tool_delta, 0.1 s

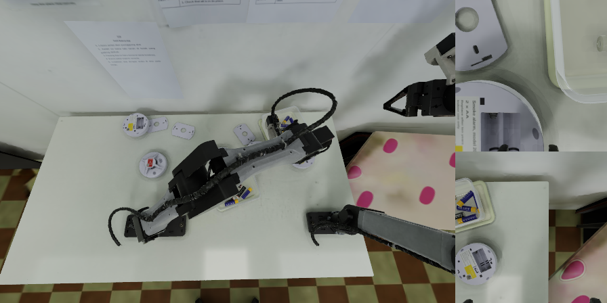R 420 323 232, -1 90 44, 100 0 3, 74. L 160 569 213, -10 91 39, 97 1 23, 28. Camera 627, 1 94 34, 100 -1 0

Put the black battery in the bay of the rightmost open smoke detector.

R500473527494497512459 L507501463487494489499
